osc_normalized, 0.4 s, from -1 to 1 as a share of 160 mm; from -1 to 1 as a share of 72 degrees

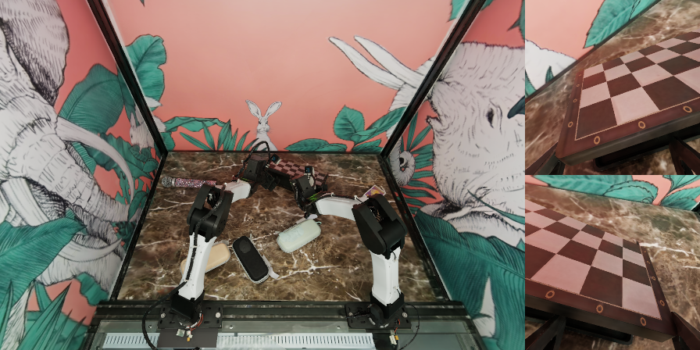R 474 -149 64, 75 -37 -55, -23 -92 31, 93. L 560 34 61, 70 -47 -54, -65 -73 -20, 92. Camera -129 87 894, 63 -2 -78, 0 -100 2

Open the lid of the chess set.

[0.052, 0.009, 0.128, -0.022, -0.062, -0.032, -0.98, 0.043, -0.004, 0.072, -0.004, -0.027, 0.051, -0.99]
